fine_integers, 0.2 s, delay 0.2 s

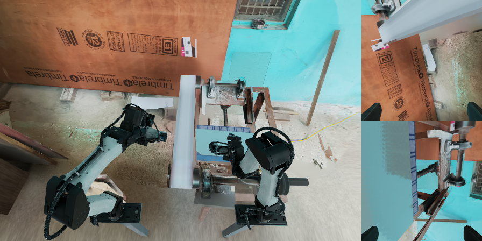R 357 -222 850, 86 0 -52, 52 -8 85, 93. L 331 177 1043, 64 -26 -72, -67 27 -69, 94. Camera -163 26 1814, 57 1 -82, 2 -100 0
35739,-22234,85011,16729,15430,9425,9345,33058,17741,104264,-14383,21409,-8632,9379

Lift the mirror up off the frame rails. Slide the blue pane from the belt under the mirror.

33147,-28949,92238,18351,15812,7380,9391,33049,17741,104264,-14386,21392,-8616,9368
